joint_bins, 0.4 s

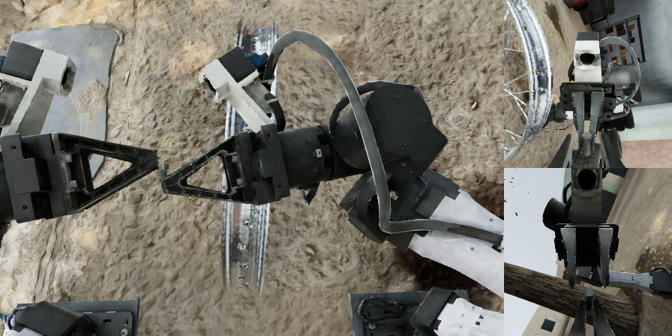R joints 47 78 60 30 -55 83, 157 62 558, -23 97 13, 28 19 -94, 6. L joints -23 53 70 -33 53 -60, 173 92 570, 24 -96 -15, -26 -22 94, 25. Camera 60 -1 870, 33 -2 -94, -3 -100 1

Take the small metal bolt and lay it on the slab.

128 128 129 127 128 127 0 125 129 127 131 125 127 73
